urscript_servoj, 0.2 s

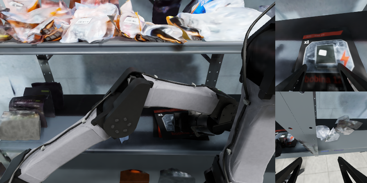R joints -97 88 75 -77 -56 -94, 108 -510 222, 82 -10 -56, -9 -99 5, 92. L joints -74 150 133 -69 -51 -77, 268 -228 61, 77 17 -62, 12 -98 -12, 82. Camera -179 -60 434, 89 3 -46, 2 -100 -2
servoj([-1.6948, 1.5291, 1.3079, -1.3388, -0.9691, -1.6325]) # right
rq_move(0) # right
servoj([-1.2885, 2.6178, 2.3250, -1.2111, -0.8972, -1.3381]) # left
rq_move(28) # left

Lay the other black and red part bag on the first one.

servoj([-1.2967, 2.5592, 2.3322, -1.2203, -0.9260, -1.3861]) # left
rq_move(27) # left
